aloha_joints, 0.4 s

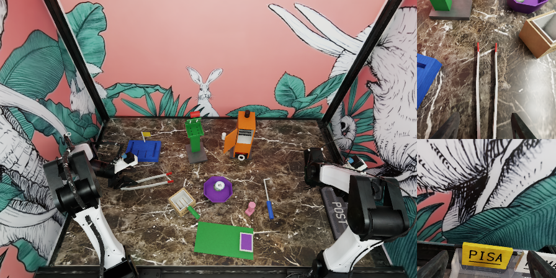R joints -4 98 51 -27 79 65, 286 -484 152, -1 -98 -18, -99 -1 14, 91. L joints 28 120 81 -65 46 107, 353 352 70, 17 -71 -68, -97 -26 3, 59. Camera -129 65 887, 64 -1 -77, 0 -100 2
[0.490, 2.093, 1.421, -1.137, 0.795, 1.867, 0.63, -0.069, 1.710, 0.884, -0.463, 1.381, 1.142, 0.97]

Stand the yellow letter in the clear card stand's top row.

[0.490, 2.093, 1.421, -1.137, 0.795, 1.867, 0.63, 0.019, 1.407, 0.658, -0.106, 1.234, 0.698, 0.96]
